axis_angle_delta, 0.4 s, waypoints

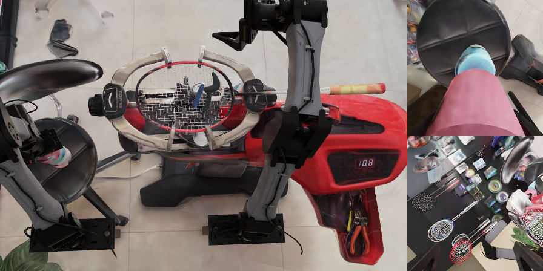R 476 -126 1216, 26 89 -37, -60 -15 -79, 91. L 265 372 770, 9 5 -99, 47 -88 0, 78. Camera -3 2 1932, 26 -12 -96, -3 -99 11

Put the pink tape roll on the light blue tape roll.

right position: 0.0 0.0 0.2; rotation: -0.55 -0.83 0.11 0.4; gripper: 9.2
left position: 1.6 0.9 -1.6; rotation: 0.08 -1.00 -0.02 1.2; gripper: 6.3
